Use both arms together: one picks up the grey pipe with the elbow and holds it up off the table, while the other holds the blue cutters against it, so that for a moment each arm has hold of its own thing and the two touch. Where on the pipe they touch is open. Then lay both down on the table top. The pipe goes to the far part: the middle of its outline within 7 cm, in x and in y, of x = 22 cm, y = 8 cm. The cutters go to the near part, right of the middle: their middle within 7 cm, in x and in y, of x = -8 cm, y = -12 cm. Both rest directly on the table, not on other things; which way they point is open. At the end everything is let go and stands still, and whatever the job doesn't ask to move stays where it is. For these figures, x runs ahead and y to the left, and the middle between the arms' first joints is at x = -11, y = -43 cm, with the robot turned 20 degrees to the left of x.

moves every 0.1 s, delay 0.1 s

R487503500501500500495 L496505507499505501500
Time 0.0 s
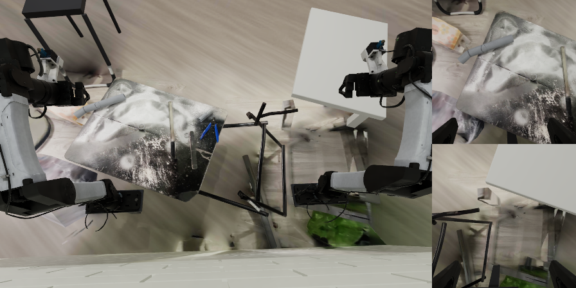C567 R609648363499589546600499504095 L386646351496588547600500507095

R475506499502499500495 L492509514498510501500
R463509499503499500492 L488515522497515502491
R462507499505501500494 L487516527498517502491
R463506502507504500500 L488514529500519502495
R476503504506506501500 L493505523503516501500
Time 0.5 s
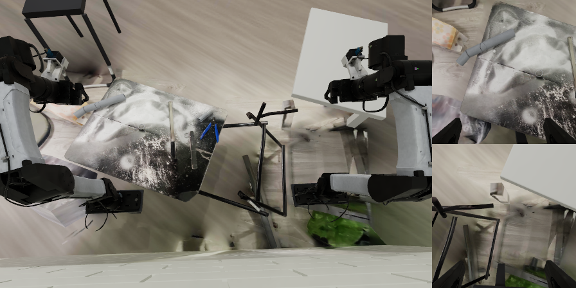C567 R596652361496590544599499512085 L382653356500592540600501497087

R477504505507507501495 L493505523503516501495
R474506506507507501495 L492506523503517502495
R465510503507505501500 L490511526502518502500
R475505505507505501500 L492509522502514501500
R477505506508506501495 L492510522502515501500
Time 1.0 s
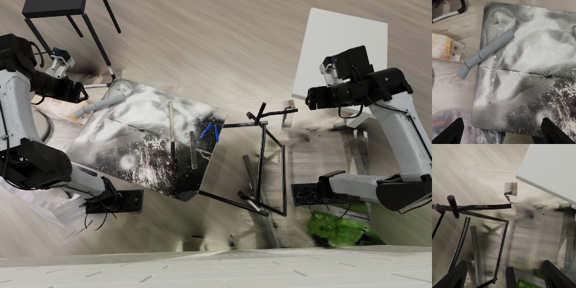C567 R582658359495589545599499513080 L378660363505593537598502479082

R474505506508506501495 L492509522503516501500
R465510504508505501500 L490513525503517501500
R474506506507505502500 L492511520502514500500
R475509508506506502495 L493512520502515500491
R472511508506506502495 L492512521502516500491
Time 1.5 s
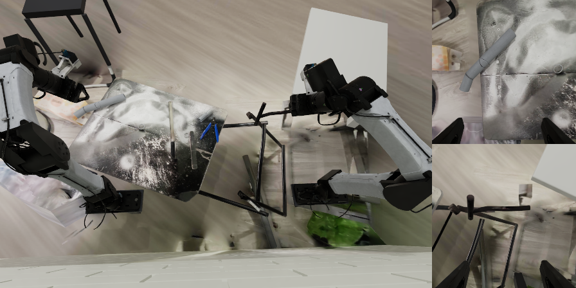C567 R570662358495587549599498514074 L374668369510594532593503464080

R464515506506504501500 L491516524501517500500
R472512506506504501500 L493513519501514500500
R474511508507506502494 L494515517501514500500
R471511508507506502494 L494514517501515500500
R464515506507504502500 L491518521501517500500
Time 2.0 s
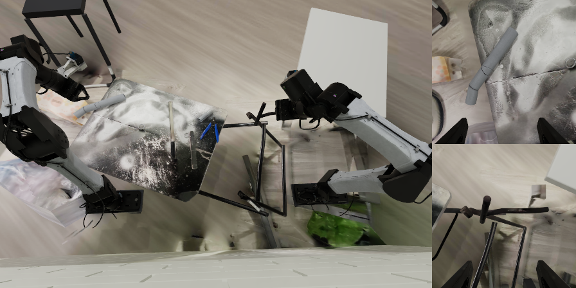C567 R558669357495586551599498513067 L370675375513595528586503449074

R472512506506504501500 L493515517501514499500
R473513506506504502495 L495518515500514499491
R471513507507505502495 L495518515500515499491
R463518505507503502500 L494521518500517499495
R472514505506503501500 L496518513499513499500
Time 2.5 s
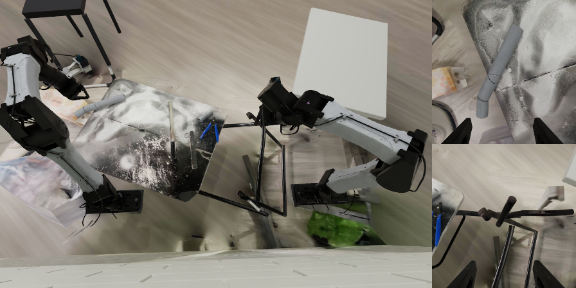C567 R545676356494584554599498514061 L366683382515596523576504435066

R473514507506504502495 L497521511499514499495
R471513507507504502495 L496521511499514499495
R464518506507503502500 L495524514499516500500
R470513505506503502500 L496521510498513499500
R470511507507503503494 L498522507498514499500
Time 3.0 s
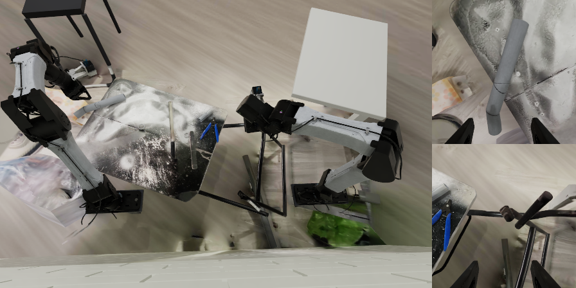C567 R533685355495583555599496515056 L364693387518597518564502424061

R468509509508503504494 L498522507498515500500
R460513508508502504500 L497525508498516501500
R468509508507502504500 L498521506497513501500
R468509508507503504495 L500519503497512500491
R467510509508503504495 L500515502497512500491
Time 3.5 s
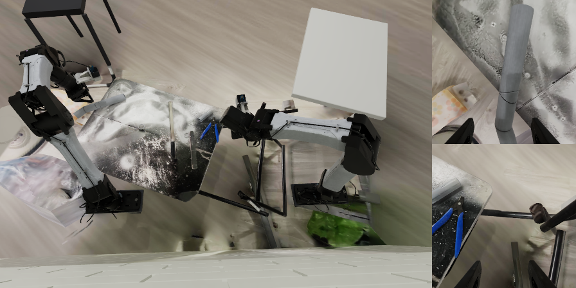C567 R522694354494582557599496516049 L362702390519597513552501415059

R460515509508502504500 L502515501497513500495
R469512507507502503500 L503514499497510500500
R472512509507502503495 L505510496496507499500
R474509511507502504495 L505506496497505499500
R472511511507502504500 L505505496497503498500
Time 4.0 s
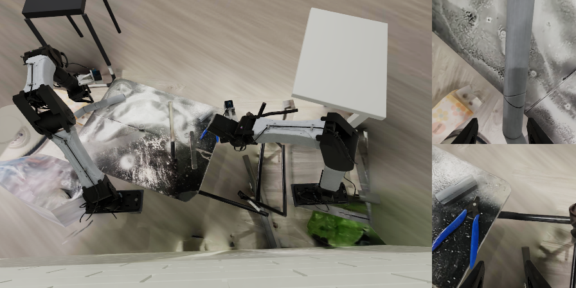C567 R511702355493580560599496516043 L361705391518598511543502410053

R475512508507502503500 L505504496497503498500
R480507507506502503500 L505504496497502498500
R484504508506502503494 L505504496497502498500
R487501509506502503494 L504504497497502498500
R488502509506502502500 L504502498
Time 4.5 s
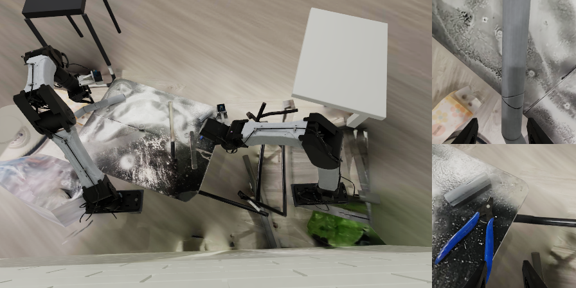C567 R505708356492578561599497517037 L361706391519598509542500409053

R489503508505502502500 L502500499
R489503508505502501500 L502499499
R490503507505501501500
R490503507505501501500
R492501506505501501500
